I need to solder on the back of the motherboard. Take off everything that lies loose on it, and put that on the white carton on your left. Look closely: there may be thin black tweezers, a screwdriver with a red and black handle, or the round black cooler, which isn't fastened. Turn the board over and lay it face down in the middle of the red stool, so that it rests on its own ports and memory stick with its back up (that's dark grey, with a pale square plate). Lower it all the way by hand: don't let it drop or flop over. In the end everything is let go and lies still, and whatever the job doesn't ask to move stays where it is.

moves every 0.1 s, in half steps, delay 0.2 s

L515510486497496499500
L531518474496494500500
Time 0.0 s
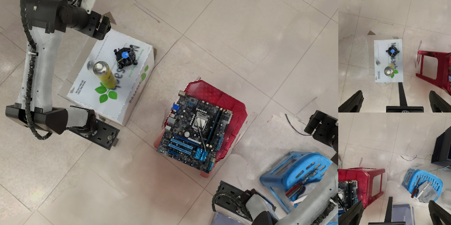C579 R606700277524587544589499454093 L445705358514591539590505456093

L555534449491486501492
L570538435491478501492
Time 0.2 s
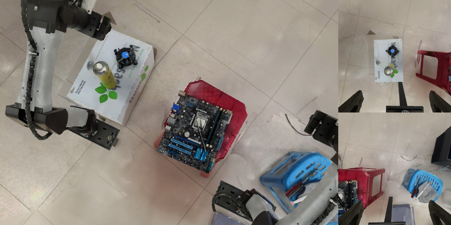C579 R606700277524587544589499454093 L447707356513592536589505455093

L584546419490468499488
L590552415490460499492
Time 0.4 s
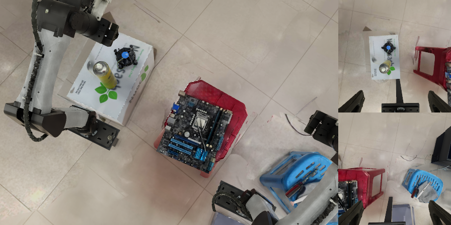C579 R606700277524587544589499454093 L454711350512594532588504454086

L597558413488452500489
L598560415488446500492
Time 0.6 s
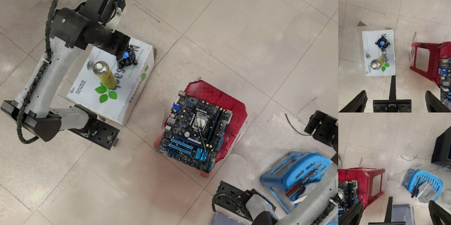C579 R606700277524587544589499454093 L463716341510595528589504455079

L600564418488442500489
L601572420487442501492
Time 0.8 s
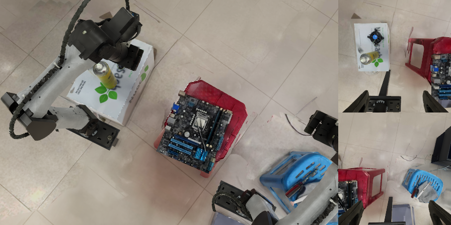C579 R606700277524587544589499454093 L472720332508597525592503460072

L603572416487444501489
L605572415486444500492
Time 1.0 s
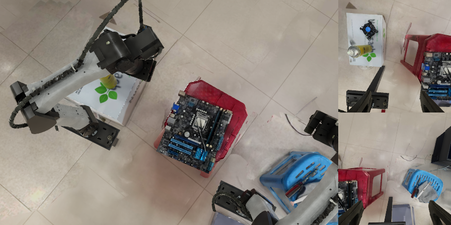C579 R606700277524587544589499454093 L481726323503598521595503468065

L608570413486446500489
L614562411485448498492
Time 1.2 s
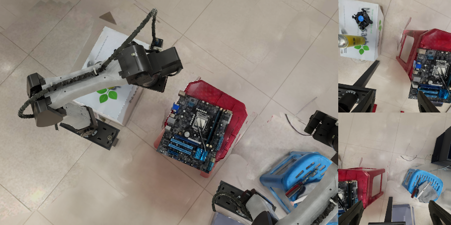C579 R606700277524587544589499454093 L489733315499599517597505477058

L620558406482452495489
L620560401481454496492
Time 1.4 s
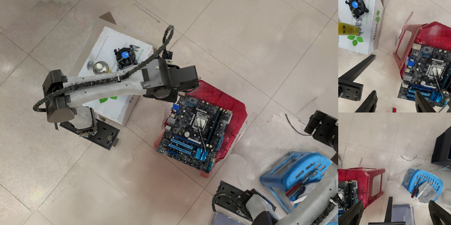C579 R606700277524587544589499454093 L498740308495599513599506486051

L616564399480456498488
L613566398478456499492
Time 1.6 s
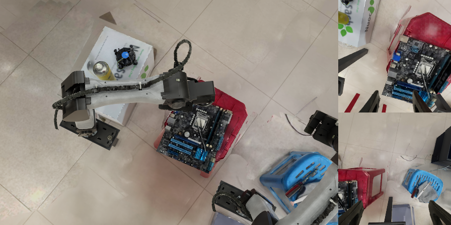C579 R606700277524587544589499454093 L509745299496600509600504494044

L590574415482462502493
L566580432485468502500
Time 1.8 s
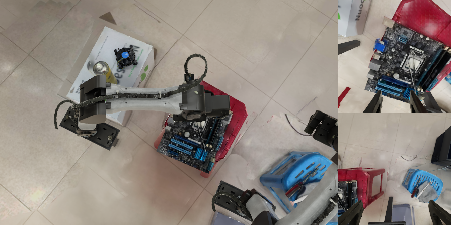C579 R606700277524587544589499454093 L519751291496600504600504502036

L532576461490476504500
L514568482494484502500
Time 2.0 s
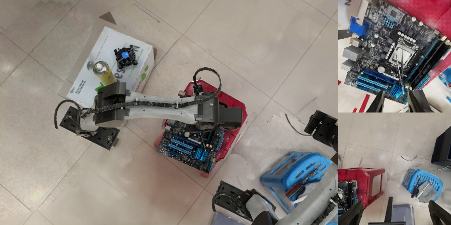C579 R606700277524587544589499454093 L525758284496600500600504509033

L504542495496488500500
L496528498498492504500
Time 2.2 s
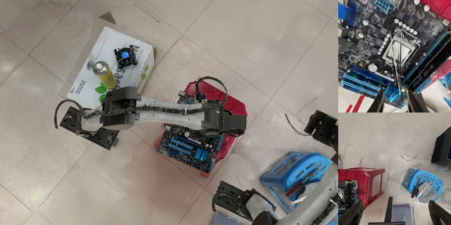C579 R606700277524587544589499454093 L528763282496600498599504513033

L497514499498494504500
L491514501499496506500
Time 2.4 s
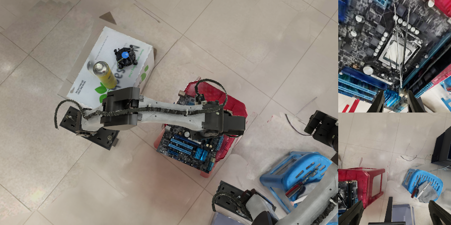C579 R606700277524587544589499454093 L528765282497600497599503514033

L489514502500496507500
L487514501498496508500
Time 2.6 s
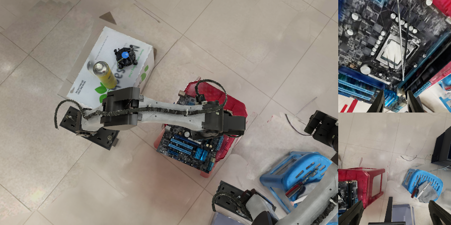C579 R606700277524587544589499454093 L529765281498600497599502514033

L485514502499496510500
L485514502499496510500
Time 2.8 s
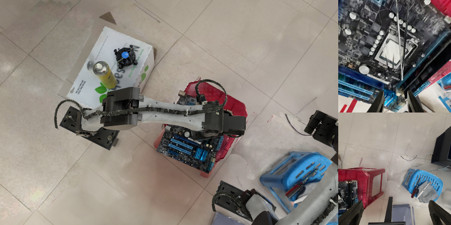C579 R606700277524587544589499454093 L529765281499600497599502514033

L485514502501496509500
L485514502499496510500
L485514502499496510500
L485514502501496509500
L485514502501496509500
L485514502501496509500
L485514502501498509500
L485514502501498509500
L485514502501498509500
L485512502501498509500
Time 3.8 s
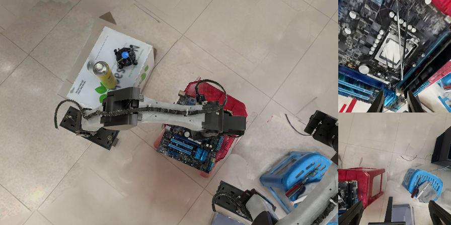C579 R606700277524587544589499454093 L529765281499600497599502515033

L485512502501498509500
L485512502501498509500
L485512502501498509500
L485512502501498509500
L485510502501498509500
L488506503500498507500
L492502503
